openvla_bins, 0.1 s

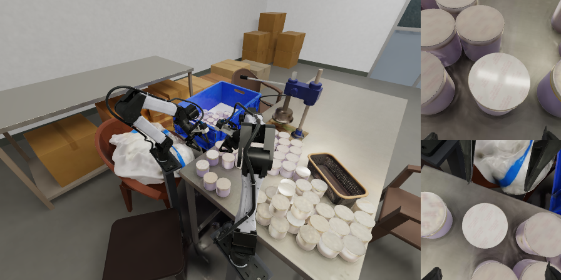R 66 20 918, -60 34 73, 41 -64 64, 77. L -38 28 1005, 66 75 6, -52 51 -68, 78. Camera 732, 0 -78 -62

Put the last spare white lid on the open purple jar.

done
